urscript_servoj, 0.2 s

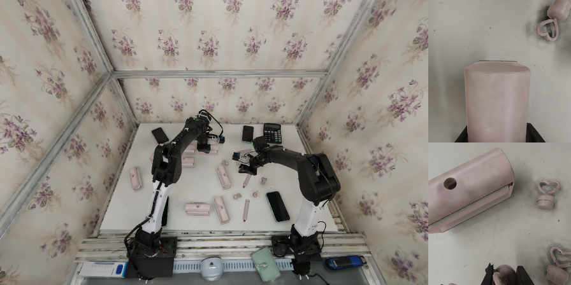R joints 17 108 67 -31 -29 -56, 349 -104 55, 11 55 -83, 98 -20 -1, 21. L joints -23 139 128 -65 9 68, 478 74 80, 16 -24 -96, -99 2 -17, 46. Camera -133 56 875, 63 -2 -77, -2 -100 1
servoj([0.3013, 1.8921, 1.1664, -0.5339, -0.5091, -0.9694]) # right
rq_move(199) # right
servoj([-0.4025, 2.4266, 2.2288, -1.1283, 0.1634, 1.1893]) # left
rq_move(130) # left

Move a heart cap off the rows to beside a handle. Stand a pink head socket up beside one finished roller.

servoj([0.3036, 1.8997, 1.1633, -0.5279, -0.5339, -0.9900]) # right
rq_move(215) # right
servoj([-0.3847, 2.4338, 2.2495, -1.0838, 0.1645, 1.2156]) # left
rq_move(144) # left
